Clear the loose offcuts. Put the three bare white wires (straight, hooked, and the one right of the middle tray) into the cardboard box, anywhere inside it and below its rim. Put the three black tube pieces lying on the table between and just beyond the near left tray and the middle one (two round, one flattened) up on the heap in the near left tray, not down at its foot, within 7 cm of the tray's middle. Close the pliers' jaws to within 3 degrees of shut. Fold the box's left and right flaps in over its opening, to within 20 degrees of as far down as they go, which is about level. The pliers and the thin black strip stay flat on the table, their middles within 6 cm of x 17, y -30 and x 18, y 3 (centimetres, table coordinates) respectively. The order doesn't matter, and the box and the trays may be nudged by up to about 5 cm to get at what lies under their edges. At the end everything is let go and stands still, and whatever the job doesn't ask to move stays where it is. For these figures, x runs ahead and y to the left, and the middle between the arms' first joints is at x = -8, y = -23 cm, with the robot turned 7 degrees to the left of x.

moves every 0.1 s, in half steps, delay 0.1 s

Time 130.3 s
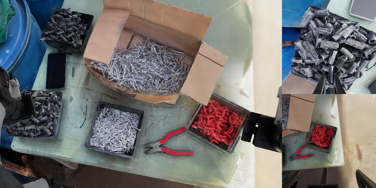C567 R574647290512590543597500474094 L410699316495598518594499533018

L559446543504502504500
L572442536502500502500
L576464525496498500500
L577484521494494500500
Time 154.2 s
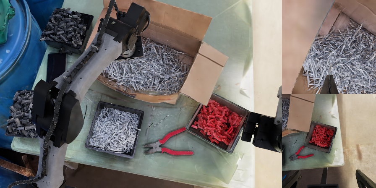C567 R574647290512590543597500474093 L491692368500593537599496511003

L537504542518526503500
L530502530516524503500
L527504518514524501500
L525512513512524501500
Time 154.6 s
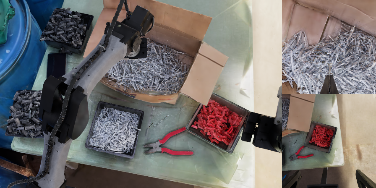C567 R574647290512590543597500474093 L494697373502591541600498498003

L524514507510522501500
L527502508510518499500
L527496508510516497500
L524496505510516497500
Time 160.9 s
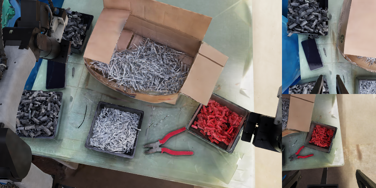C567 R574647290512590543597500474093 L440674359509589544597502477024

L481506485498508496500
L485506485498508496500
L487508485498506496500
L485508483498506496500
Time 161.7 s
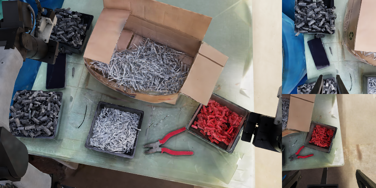C567 R574647290512590543597500474093 L433674359510589545596502474024

L503510484496504496500
L503510486496502496500
L503510486496502496500
L503510486496502496500
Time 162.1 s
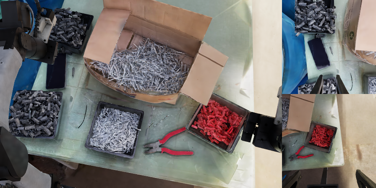C567 R574647290512590543597500474093 L433674359511589545596502473024

L501508486496502496500
L501506490
L502502494
L502502496
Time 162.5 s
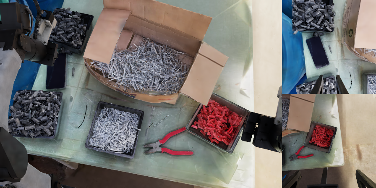C567 R574647290512590543597500474093 L433675357512589544596500472024

hold
hold
hold
hold
R480522507500508502460
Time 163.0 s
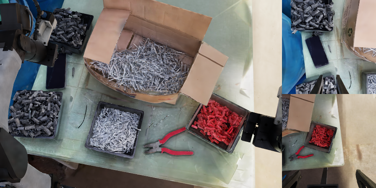C567 R574647290512590543597500474093 L433675357513589543596500472024

R461542512498516504460
R463540512498516502460
R465538516502524502462
R467538520506530502471
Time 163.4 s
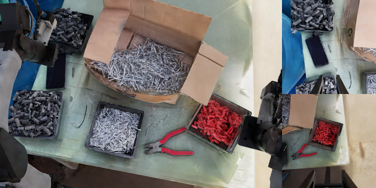C567 R567654291510591539596501473037 L433675357513589543596500472024

R457552521504534502490
R469536520504528502500
R471536522506532502500
R467540524508534502500
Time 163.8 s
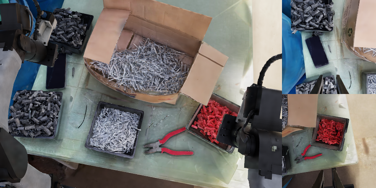C567 R559661293512592537593502464017 L433675357513589543596500472024

R455558525504536502500
R467542520504530502500
R471540524506534502500
R468548528506536502500
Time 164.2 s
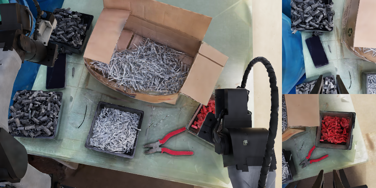C567 R551669295515592536589504454017 L433675357513589543596500472024

R458564527502536502500
R467552522502530502500
R469548524504532502500
R465550524506534502500
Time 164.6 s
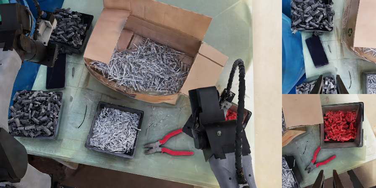C567 R544677298517593533582505443017 L433675357513589543596500472024

R453562525504534504500
R467552518502528502500
R469550522502530502500
R465552524504530502500
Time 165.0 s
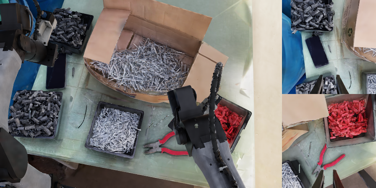C567 R537686301518593531575507434017 L433675357513589543596500472024

R453564525502532502500
R465552518502526502500
R467552518502528502500
R467554522502530502500
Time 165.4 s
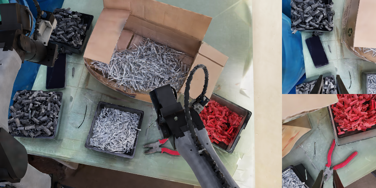C567 R529694305519594528567509427017 L433675357513589543596500472024

R457566525500530502500
R467552520500524502500
R470538526504522502500
R472526528506520504500
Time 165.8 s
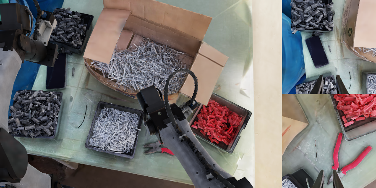C567 R523704306520595523559507419017 L433675357513589543596500472024

R470528528504518504500
R475530522502516502500
R481524517502514502500
R483518513502512502500
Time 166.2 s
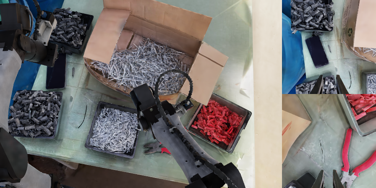C567 R519709310520595523552510415017 L433675357513589543596500472024

R485516511500508502500
R485516511500508502500
R487516509498506502500
R486516507498506502500
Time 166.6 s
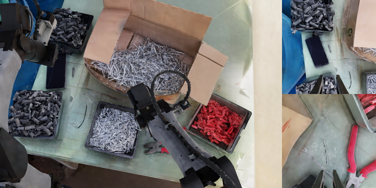C567 R517711312519595524549512413017 L433675357513589543596500472024

R486516507
R490512505
R492508502
R496504500
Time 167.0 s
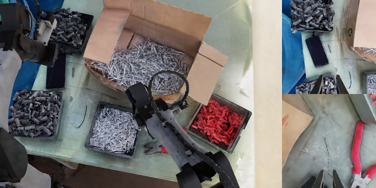C567 R515713313518595523547512413017 L433675357513589543596500472024

R496502500
R498504498
R498504498
R498504498
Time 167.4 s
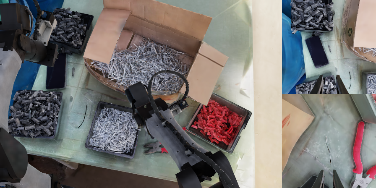C567 R515713313518595524547513412017 L433675357513589543596500472024

hold
hold
R504500496
R504500496
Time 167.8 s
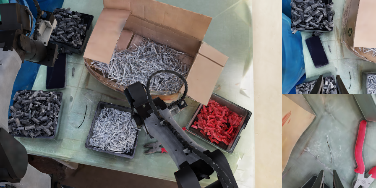C567 R514713314518595524546513412017 L433675357513589543596500472024

R504500496
hold
hold
hold
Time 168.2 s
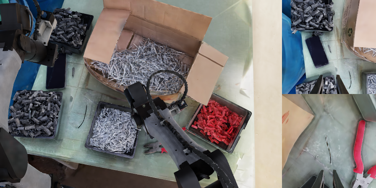C567 R514713313519596523546512412017 L433675357513589543596500472024

R504512500
R508524500
R510534501
R512542499
R510540499498500498500
R508532502
